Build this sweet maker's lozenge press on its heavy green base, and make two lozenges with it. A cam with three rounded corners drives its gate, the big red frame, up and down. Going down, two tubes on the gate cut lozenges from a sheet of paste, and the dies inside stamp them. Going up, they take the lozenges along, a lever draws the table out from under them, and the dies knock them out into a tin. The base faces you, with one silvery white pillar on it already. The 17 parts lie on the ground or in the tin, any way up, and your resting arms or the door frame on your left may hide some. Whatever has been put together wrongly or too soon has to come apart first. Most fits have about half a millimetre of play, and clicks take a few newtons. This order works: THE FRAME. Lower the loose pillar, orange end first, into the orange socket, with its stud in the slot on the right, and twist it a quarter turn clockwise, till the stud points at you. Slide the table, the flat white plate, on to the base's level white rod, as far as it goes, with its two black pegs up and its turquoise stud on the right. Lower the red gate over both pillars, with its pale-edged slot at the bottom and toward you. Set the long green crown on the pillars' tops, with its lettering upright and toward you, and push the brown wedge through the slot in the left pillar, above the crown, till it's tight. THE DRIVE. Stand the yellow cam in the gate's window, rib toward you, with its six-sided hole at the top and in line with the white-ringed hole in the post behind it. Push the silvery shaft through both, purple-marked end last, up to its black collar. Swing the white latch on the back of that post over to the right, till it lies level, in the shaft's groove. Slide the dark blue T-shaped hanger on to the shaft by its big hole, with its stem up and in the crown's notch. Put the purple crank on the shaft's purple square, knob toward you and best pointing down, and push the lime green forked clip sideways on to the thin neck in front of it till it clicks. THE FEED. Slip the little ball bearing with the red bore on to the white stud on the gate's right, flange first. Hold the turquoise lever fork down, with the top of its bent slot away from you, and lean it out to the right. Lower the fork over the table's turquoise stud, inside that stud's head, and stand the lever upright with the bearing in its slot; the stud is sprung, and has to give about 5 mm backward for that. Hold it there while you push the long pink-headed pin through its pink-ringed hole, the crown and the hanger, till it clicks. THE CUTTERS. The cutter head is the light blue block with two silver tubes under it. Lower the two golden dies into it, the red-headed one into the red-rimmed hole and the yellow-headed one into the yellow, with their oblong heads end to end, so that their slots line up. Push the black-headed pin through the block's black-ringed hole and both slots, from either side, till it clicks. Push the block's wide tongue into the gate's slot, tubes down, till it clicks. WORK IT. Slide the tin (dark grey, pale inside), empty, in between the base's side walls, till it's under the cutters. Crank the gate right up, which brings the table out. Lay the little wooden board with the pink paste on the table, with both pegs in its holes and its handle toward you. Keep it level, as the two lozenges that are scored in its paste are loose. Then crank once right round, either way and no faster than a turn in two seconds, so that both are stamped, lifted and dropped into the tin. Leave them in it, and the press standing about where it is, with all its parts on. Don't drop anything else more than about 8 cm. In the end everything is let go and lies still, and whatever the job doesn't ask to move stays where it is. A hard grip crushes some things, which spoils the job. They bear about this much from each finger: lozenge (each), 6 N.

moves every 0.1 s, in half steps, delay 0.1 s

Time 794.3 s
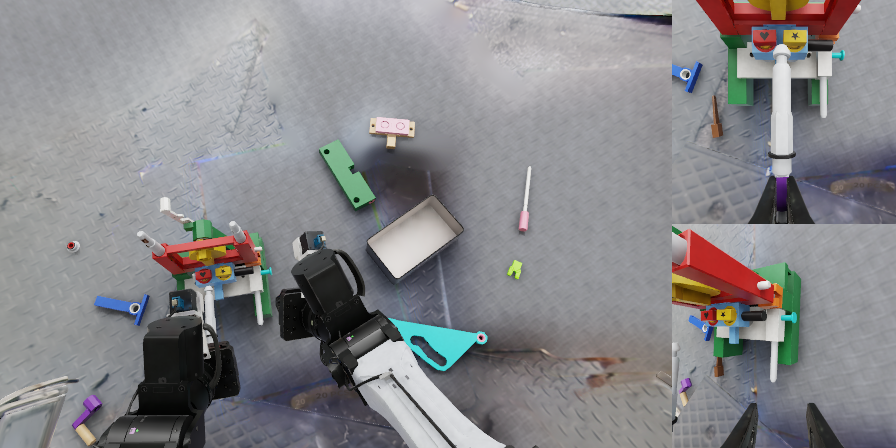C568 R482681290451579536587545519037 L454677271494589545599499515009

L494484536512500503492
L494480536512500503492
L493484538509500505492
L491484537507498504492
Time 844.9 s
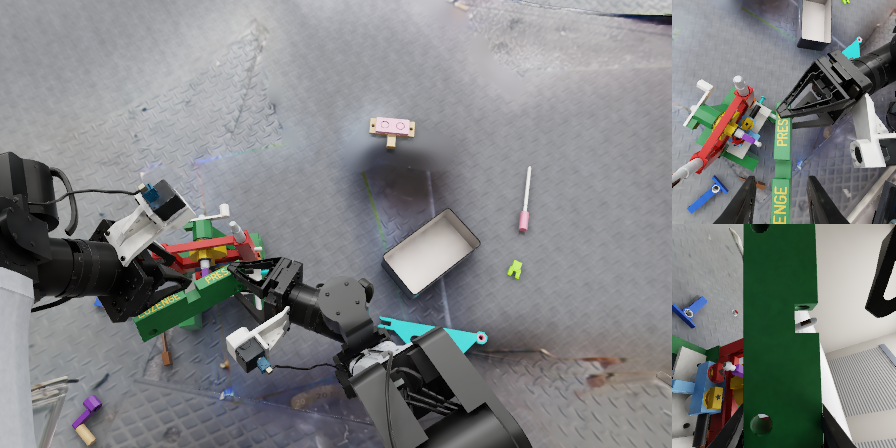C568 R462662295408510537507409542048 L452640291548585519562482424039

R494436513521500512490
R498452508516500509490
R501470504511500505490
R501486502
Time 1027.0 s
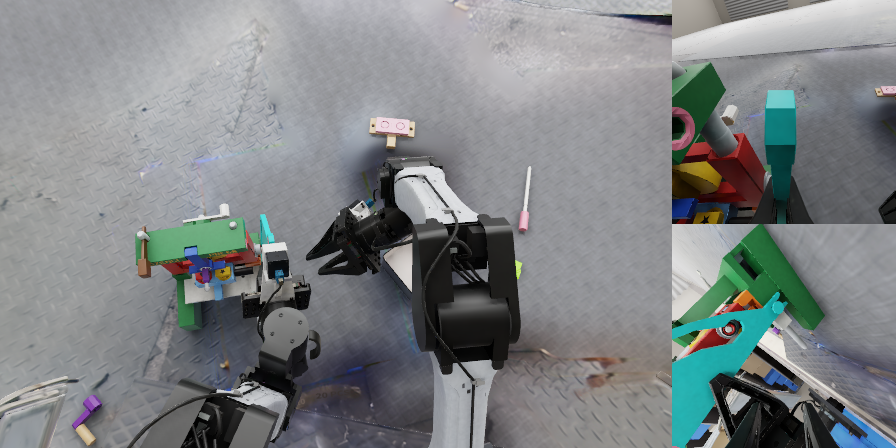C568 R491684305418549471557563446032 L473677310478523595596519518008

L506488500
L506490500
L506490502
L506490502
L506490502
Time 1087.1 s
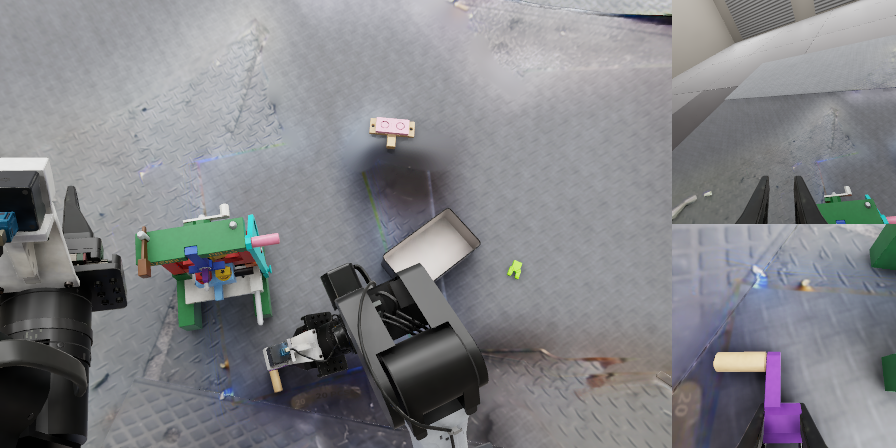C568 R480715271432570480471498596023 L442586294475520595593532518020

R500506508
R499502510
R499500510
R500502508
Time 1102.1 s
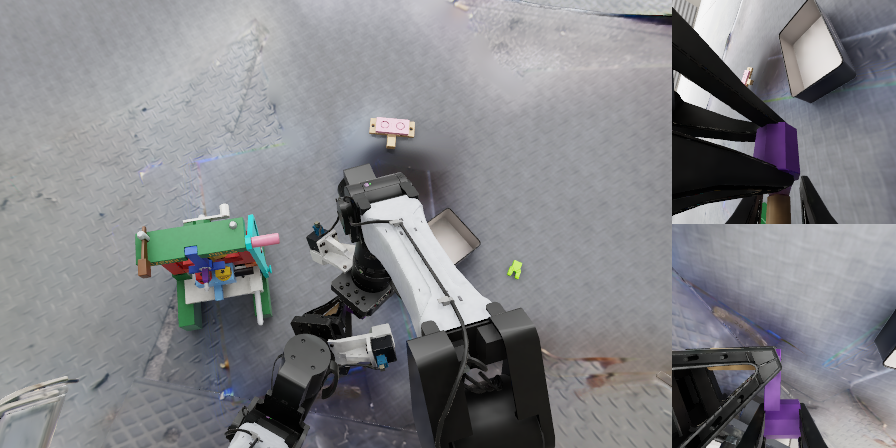C568 R512679285493595469570527567023 L505684289539550577527574438029

hold
hold
hold
L500500500500502500471
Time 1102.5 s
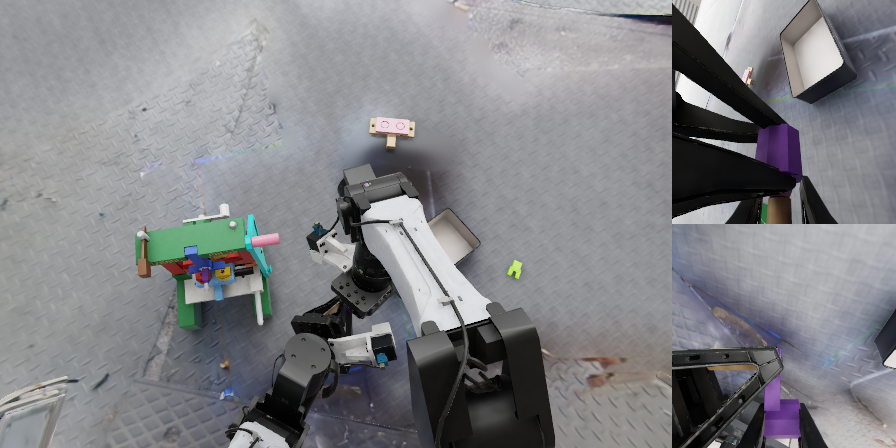C568 R512679285493595469570527567023 L505684290539550577528573438029

L500500500500502500471
L501502498498502501486
L501502498498502501486
L499502498498502501486
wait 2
L503502497
L501502496
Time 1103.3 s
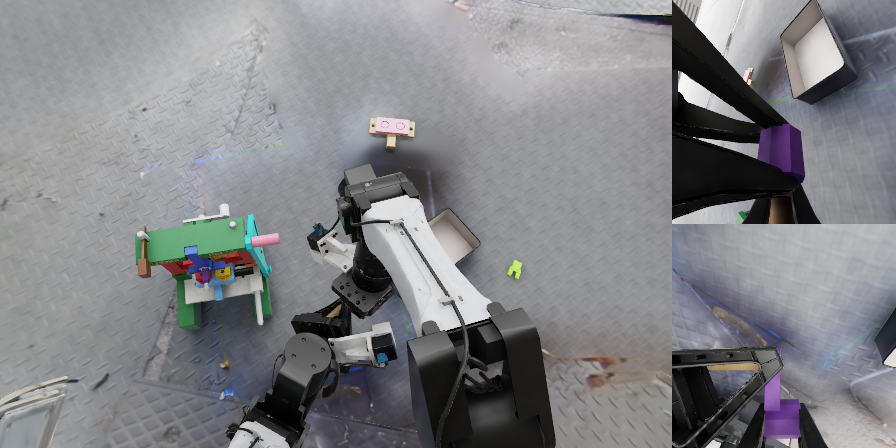C568 R512679285493595469570527566023 L505683290540550577528574438014

hold
hold
L499502496
L499502496
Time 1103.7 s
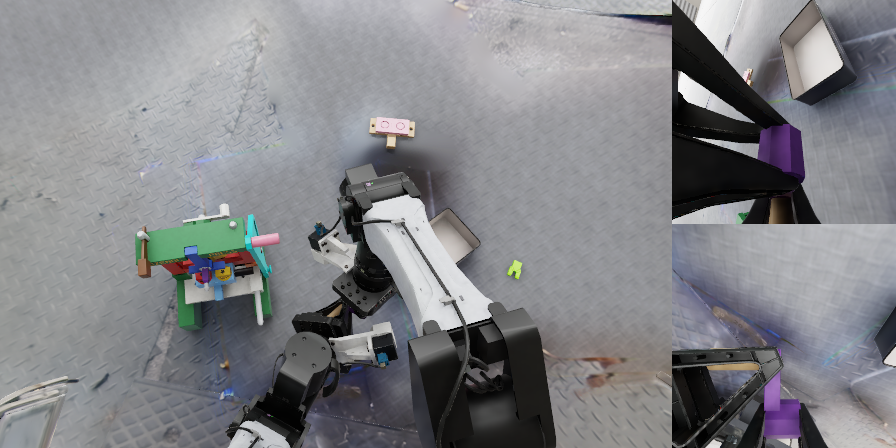C568 R512679285493595469570527566023 L506683290540550577528573438014

hold
hold
hold
hold
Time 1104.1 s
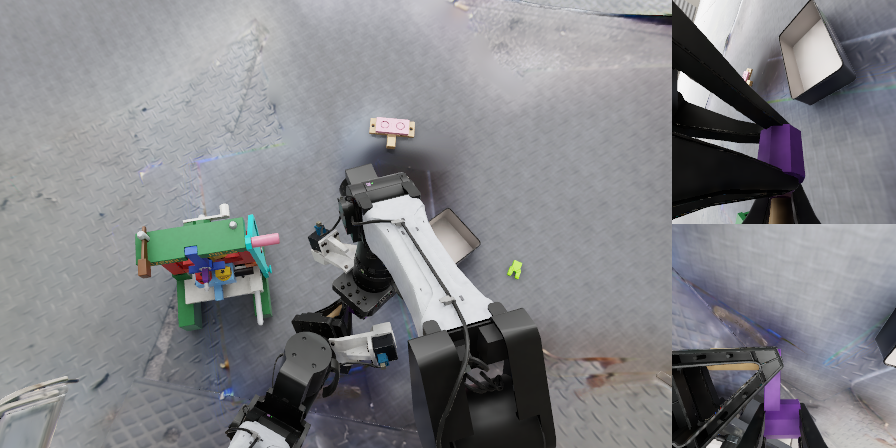C568 R512679285493595468570527566023 L505683290540550577527573438014

hold
R501500502501500498514
R501500502501500498511
R501500502501500498509
L496494505504496499490
L495490509507494498490
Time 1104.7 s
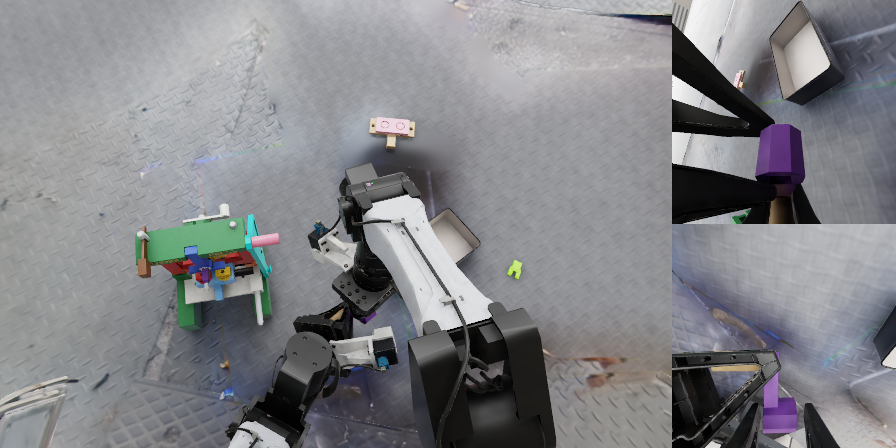C568 R512679286492595469570527566033 L506685288542553574525572435014

L495490511507494498490
L495488511507494498490
L497490510507494498490
L498494508504496499490
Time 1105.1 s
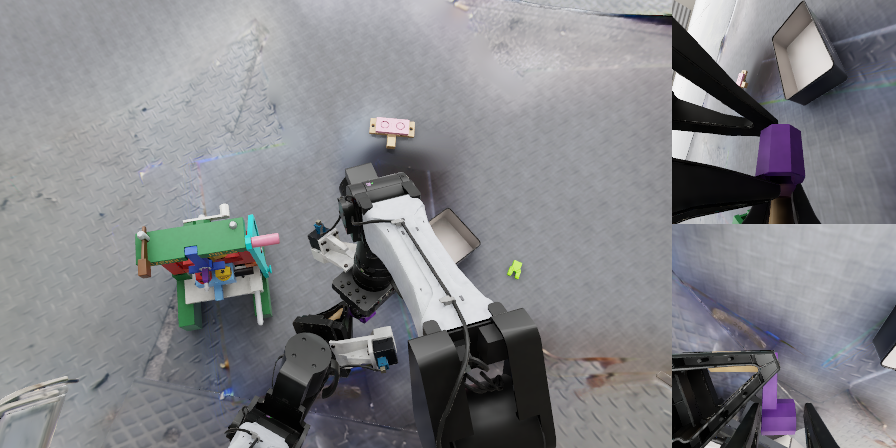C568 R512679286492595470570527566033 L506684289541551575526573436014

R503500497 L497498503
R501500496
L500504500
L501506498
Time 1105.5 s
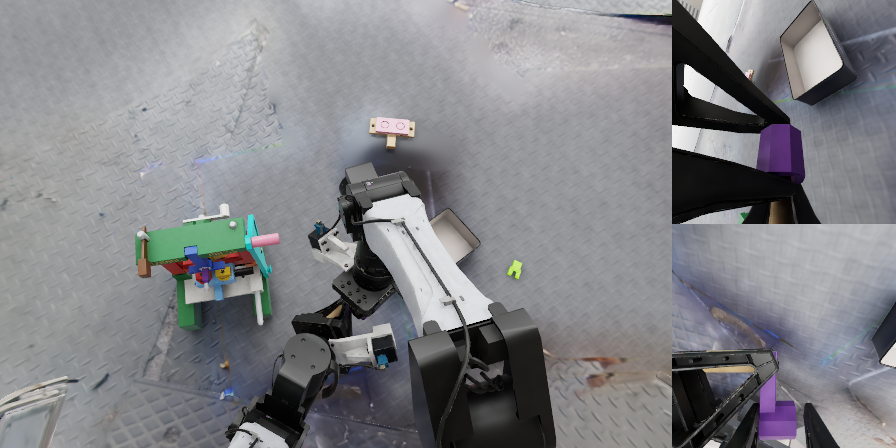C568 R512679286493595469570526566033 L505683289540549577527574438014

L501506498
L500506500
L500504500
hold
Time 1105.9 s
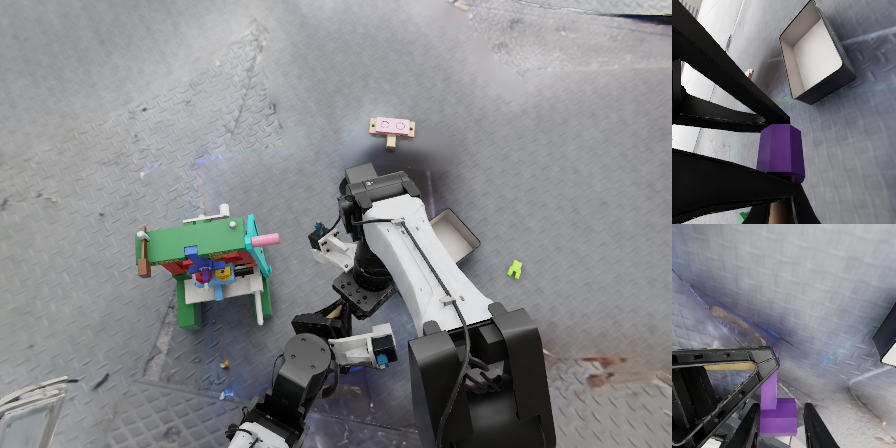C568 R512679285493595469570527566033 L505683289540550577527574438014

hold
hold
R501482504
R503464511
R504450514
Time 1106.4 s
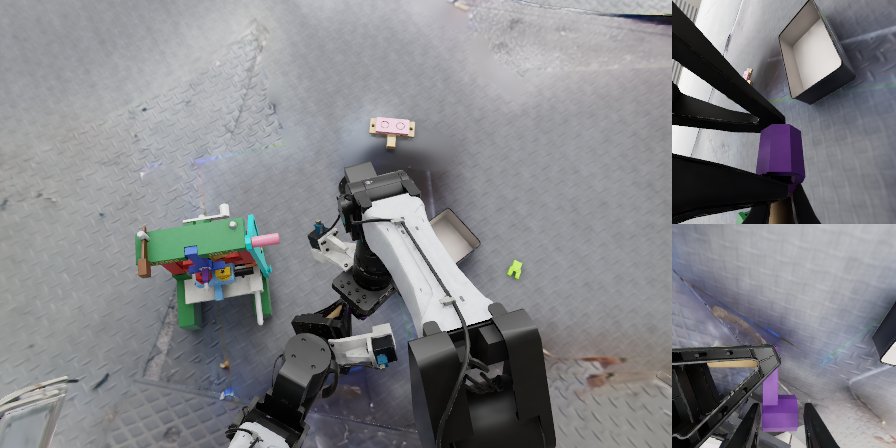C568 R512677286493595469570526566033 L505684289540550577527574438014

R507444510
R511464499494500500500 L470500496499490498490
R511484491492500500500 L440500491497478495490
R510500486492500500500 L420500488495472495490
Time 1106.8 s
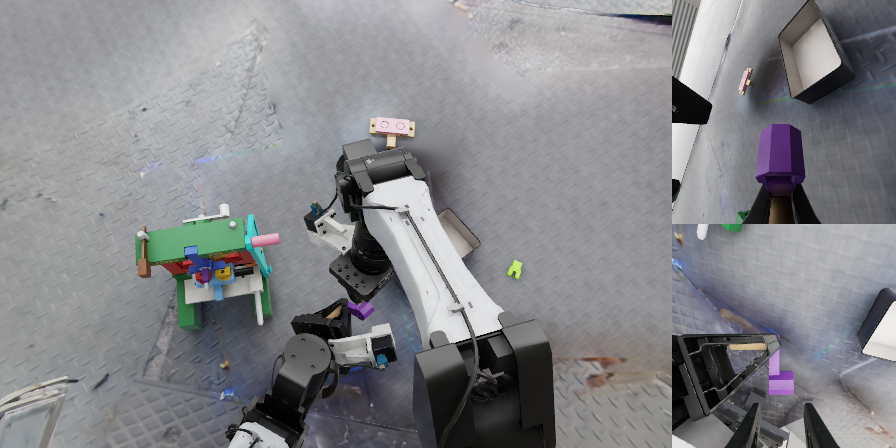C568 R511669289493596471570525567033 L504685289539551577528573437014

R509504492494500500500 L411492491497464489490
R507504496 L410488495498460485490
R507504498 L433490495500468485490
R505504497 L439494495499466481490
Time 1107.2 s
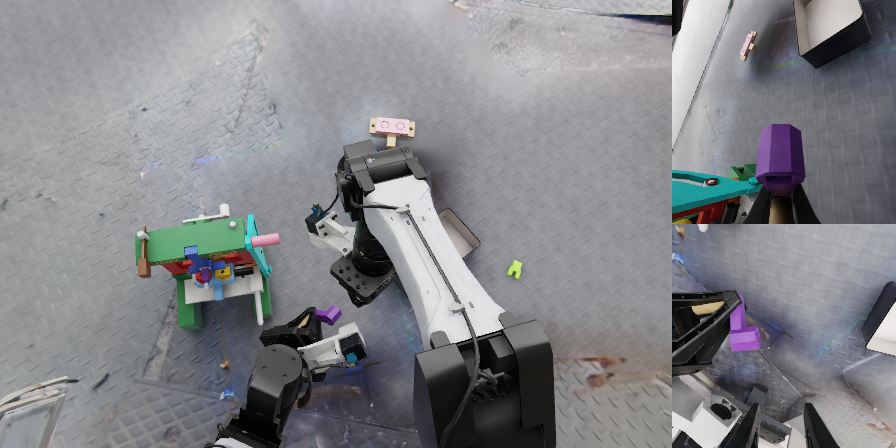C568 R512669288493595470570526566033 L491687286528554580541568439014

R502504499 L441492496500464477490
R480518498500512506500 L438490499502458470490
R459530499504528514500 L437486501504456466490
R438540499505542520500 L445480503507456462490
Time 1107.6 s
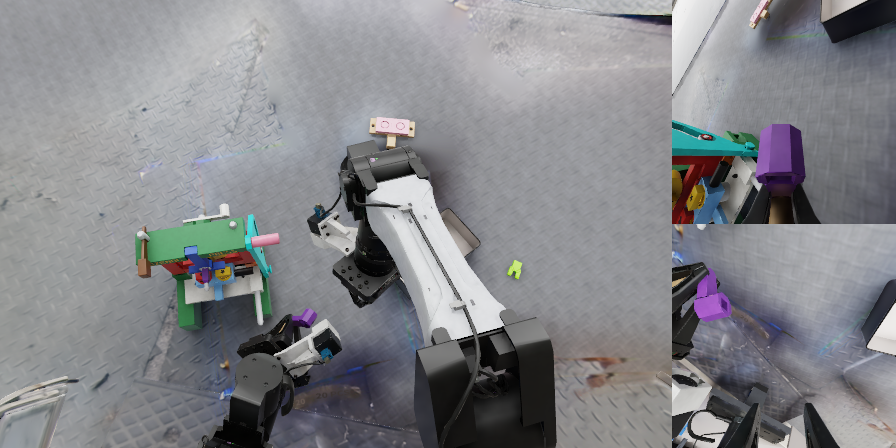C568 R512670288492595468571527565033 L482689284519555581558561445014

R426538504508550523500 L449480504507456462490
R416526511513552529500 L449480504509456461490
R411518512514554531500 L449480504509458461490
R411510512511554534500 L447480504510458459490
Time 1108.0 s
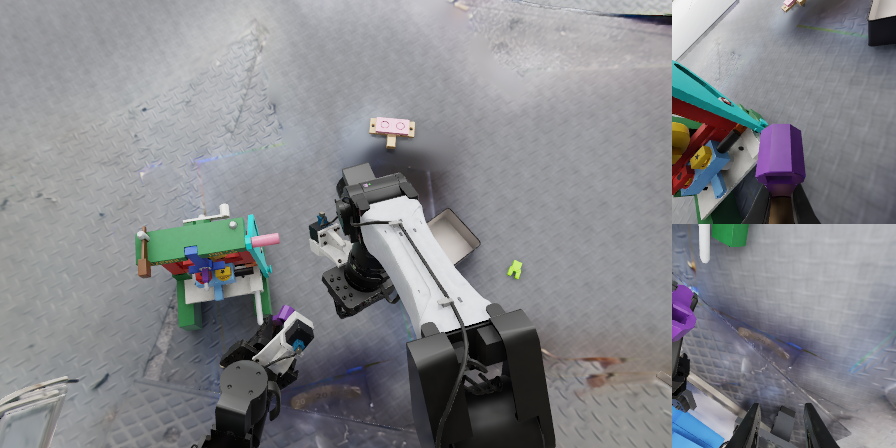C568 R505679285479593469581534547033 L475688284511552585578549460014

R409508512509554536500 L447482504509458461490
R410504510504552537500 L449484502511458462490
R410500503502550538500 L450484500511458462490
R412494502499548541500 L450486500512458460490
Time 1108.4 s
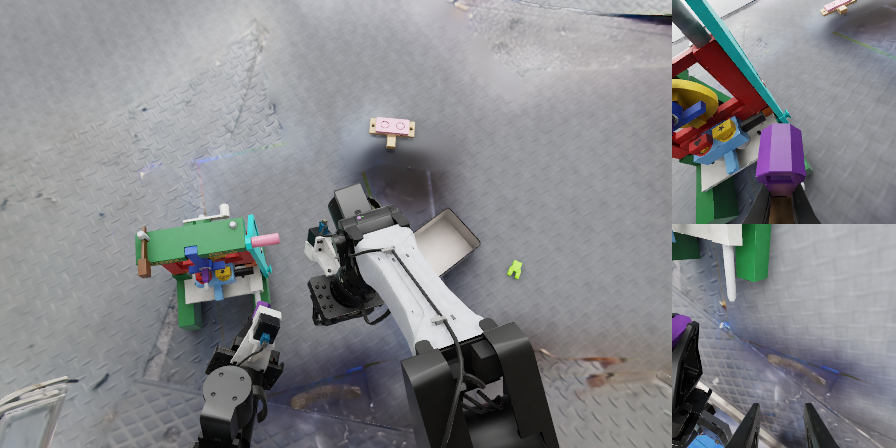C568 R495683282462589475586544526033 L468687284503548588592533478014

R413488498496548543500 L448482500513458460490
R434482506498534535500 L448484500513458460490
R450476515505522526500 L447486497513460460490
R464472523509512519500 L449492498511464468490
